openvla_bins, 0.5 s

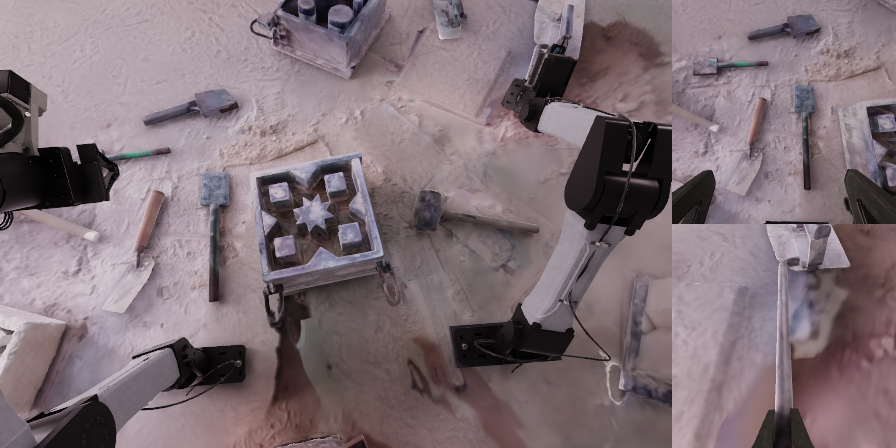R 467 -323 851, 33 -47 82, 91 39 -14, 12. L -348 -67 462, -4 -23 97, 99 -10 2, 92. Camera 773, 0 -28 -96

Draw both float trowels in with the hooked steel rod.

127 121 130 125 127 129 0 128 128 128 128 128 128 255
